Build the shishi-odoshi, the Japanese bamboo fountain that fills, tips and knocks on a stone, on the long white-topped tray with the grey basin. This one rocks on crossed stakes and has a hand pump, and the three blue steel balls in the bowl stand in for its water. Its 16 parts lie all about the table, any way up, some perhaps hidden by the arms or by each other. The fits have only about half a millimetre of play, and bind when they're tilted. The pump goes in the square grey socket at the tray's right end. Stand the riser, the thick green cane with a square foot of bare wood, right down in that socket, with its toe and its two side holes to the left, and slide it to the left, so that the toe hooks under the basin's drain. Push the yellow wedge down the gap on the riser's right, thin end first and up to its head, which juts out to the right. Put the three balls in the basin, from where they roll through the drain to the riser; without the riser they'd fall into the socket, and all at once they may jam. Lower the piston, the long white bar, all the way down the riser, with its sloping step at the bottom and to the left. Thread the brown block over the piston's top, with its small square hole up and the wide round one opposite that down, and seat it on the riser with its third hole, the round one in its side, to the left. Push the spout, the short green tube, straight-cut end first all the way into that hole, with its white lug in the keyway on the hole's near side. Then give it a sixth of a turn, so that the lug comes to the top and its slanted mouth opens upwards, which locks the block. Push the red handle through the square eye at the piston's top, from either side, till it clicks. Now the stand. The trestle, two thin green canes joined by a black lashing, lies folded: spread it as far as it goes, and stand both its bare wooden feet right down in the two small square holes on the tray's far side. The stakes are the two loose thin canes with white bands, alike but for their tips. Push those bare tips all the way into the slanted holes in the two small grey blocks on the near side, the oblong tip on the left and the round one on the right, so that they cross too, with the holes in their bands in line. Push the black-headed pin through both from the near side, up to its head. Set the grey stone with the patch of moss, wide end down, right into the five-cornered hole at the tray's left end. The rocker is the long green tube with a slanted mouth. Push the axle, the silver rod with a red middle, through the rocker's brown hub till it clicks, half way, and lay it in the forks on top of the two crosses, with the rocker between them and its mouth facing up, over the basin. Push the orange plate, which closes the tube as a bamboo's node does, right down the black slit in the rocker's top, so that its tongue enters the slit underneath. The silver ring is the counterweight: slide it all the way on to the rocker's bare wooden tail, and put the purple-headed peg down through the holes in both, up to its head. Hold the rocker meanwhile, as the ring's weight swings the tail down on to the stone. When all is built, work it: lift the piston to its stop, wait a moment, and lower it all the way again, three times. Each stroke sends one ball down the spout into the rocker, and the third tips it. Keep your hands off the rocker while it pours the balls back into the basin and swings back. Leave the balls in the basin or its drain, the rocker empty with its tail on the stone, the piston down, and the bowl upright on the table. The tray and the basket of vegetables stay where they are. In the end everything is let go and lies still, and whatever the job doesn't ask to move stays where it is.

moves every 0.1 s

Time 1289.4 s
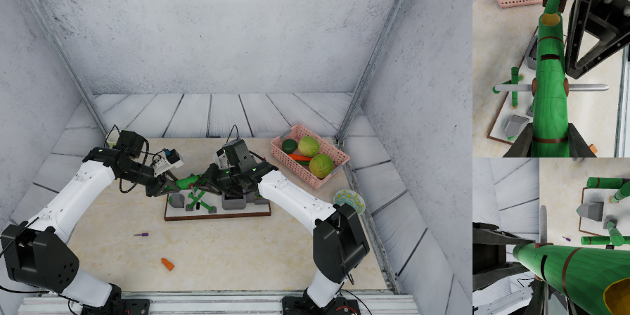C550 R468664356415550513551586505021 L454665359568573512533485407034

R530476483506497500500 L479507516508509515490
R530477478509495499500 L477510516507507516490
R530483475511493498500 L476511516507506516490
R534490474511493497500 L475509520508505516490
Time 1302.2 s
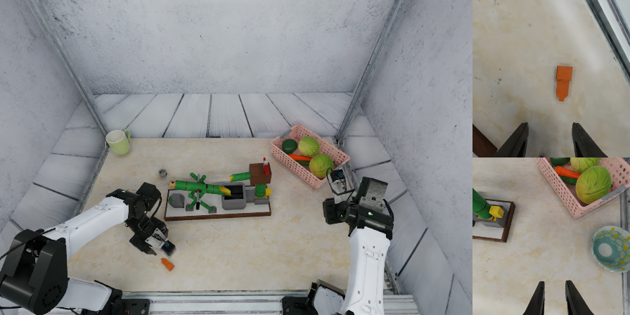C550 R571674346485573566598502520021 L437707323519597485445498417047

L497506488502506500500
L497506488501506501500
L497507488501505501500
L497507488501505501500
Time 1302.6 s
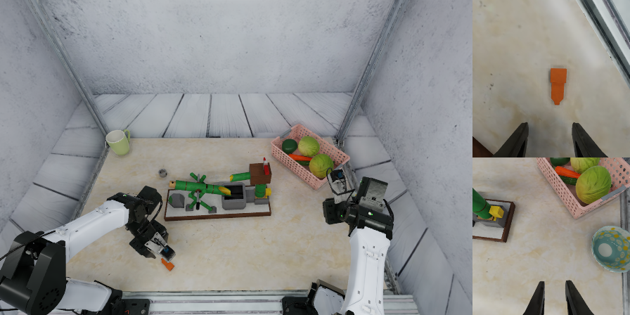C550 R571674346485573566598502520021 L437709321518597484441498419047

L497504490501504500500
L497502493
L498501494
L498501493
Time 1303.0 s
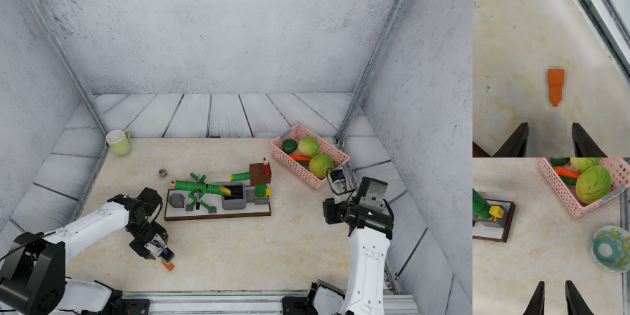C550 R571674346485573566598502520021 L436709321518597485440498420047

L498501493
L497501493
L498500494
L499500496
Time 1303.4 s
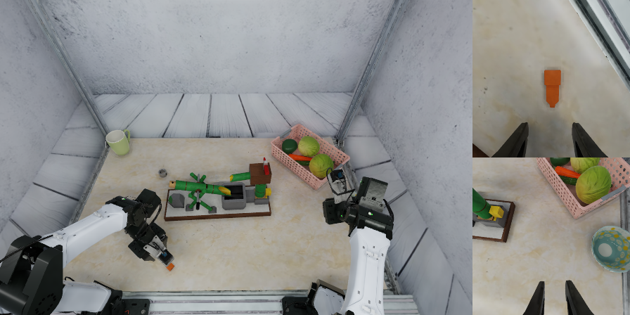C550 R571674346485573566598502520021 L436709319518597485439499421047

L499500498
L499501498
L499501498
hold
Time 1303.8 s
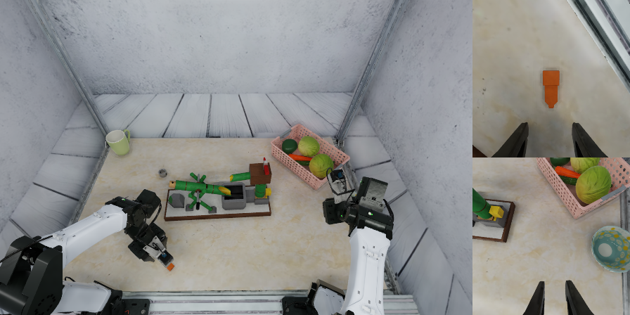C550 R571674346485573566598502520021 L436709319518597485439499421047

hold
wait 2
L502508498500499501492
L504515497500499501492
L504515498500499501495
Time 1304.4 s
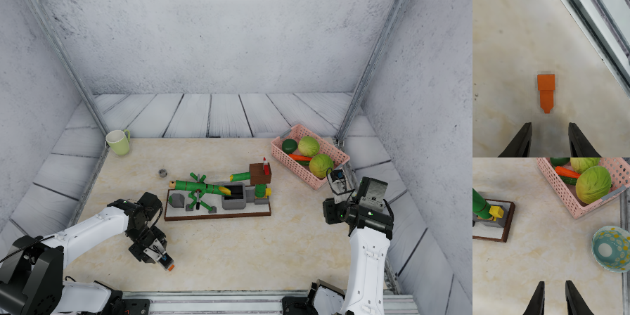C550 R571674346485573566598502520021 L436712317517597484438498422039

L505515502
L505515504502498500500
L505516503
L505514503
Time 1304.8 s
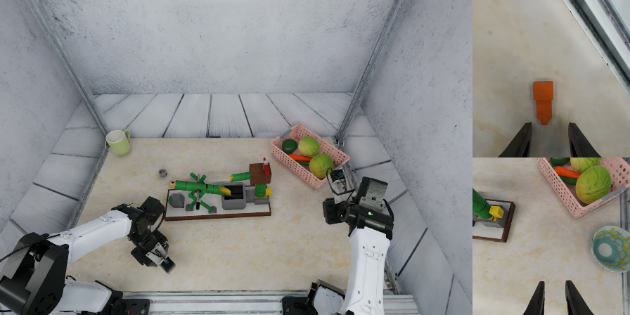C550 R571674346485573566598502520021 L437715316516597484438498422039

L505512505
L504509505
L504509504
L504510503
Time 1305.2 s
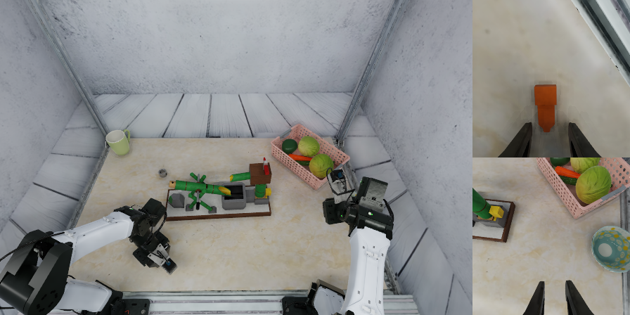C550 R571674346485573566598502520021 L437718316516598485438499422039

L504510502
L503508503
L503505504
L502503504
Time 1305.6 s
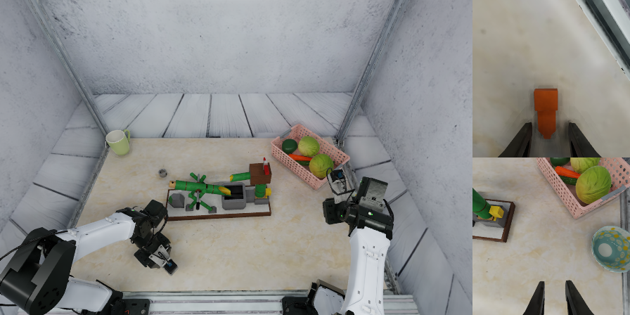C550 R571674346485573566598502520021 L438720316516598485438499422039

L502503503
L502503502
L501503502
L501502502
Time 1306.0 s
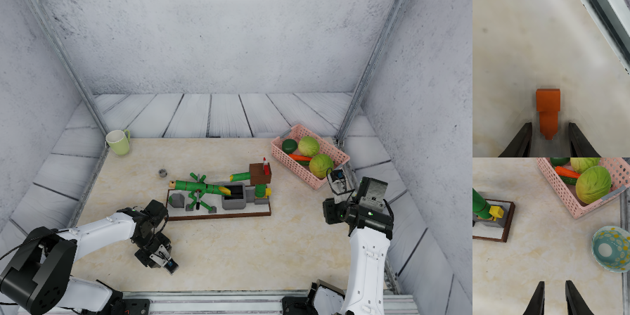C550 R571674346485573566598502520021 L438720317517598486438499421039

L501502501
hold
hold
L500501501500500500461
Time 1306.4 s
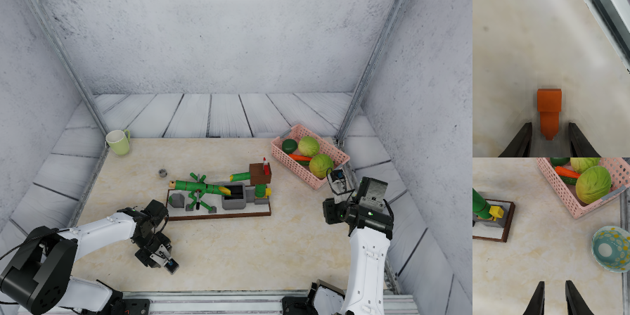C550 R571674346485573566598502520021 L438720317517598486439499421028

L500501500500500500461
L500501501500500500484
L500500500500500500485
L500500500500500500485
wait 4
R487497502499497503508 L500491500
R475495503498495506508 L500482500
